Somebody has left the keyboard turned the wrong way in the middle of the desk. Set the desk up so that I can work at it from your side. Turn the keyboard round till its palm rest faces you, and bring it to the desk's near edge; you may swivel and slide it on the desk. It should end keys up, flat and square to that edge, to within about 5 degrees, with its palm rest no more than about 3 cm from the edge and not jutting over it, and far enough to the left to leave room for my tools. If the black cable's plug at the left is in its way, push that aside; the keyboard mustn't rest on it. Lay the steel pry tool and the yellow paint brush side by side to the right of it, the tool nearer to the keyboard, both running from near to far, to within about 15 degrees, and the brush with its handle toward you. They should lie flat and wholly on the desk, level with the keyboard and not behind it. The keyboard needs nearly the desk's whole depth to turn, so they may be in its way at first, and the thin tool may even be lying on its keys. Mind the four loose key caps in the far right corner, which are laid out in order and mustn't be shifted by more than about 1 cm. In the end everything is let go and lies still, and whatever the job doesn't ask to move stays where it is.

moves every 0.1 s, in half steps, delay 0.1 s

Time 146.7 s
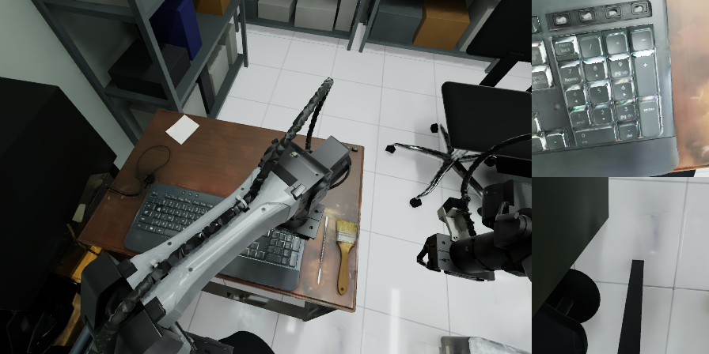C560 R590648285492599511598510482049 L516639299504600507594499465040

hold
hold
hold
hold
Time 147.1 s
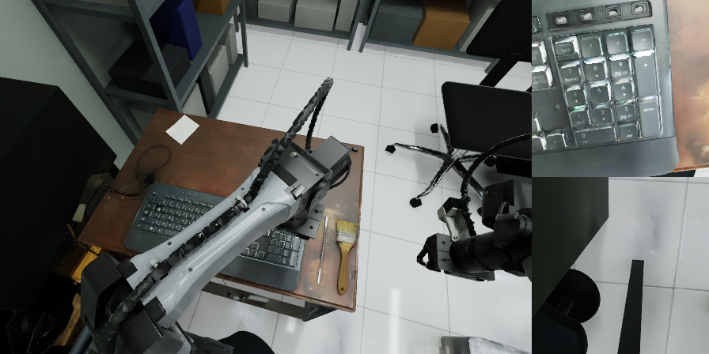C560 R590648285492599511598510482049 L516639299504600507594499465040

hold
hold
hold
hold
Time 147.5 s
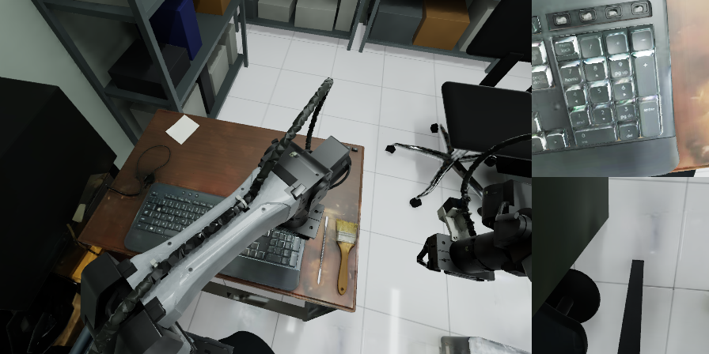C560 R590648285492599511598510482049 L516639299504600507594499465040

done
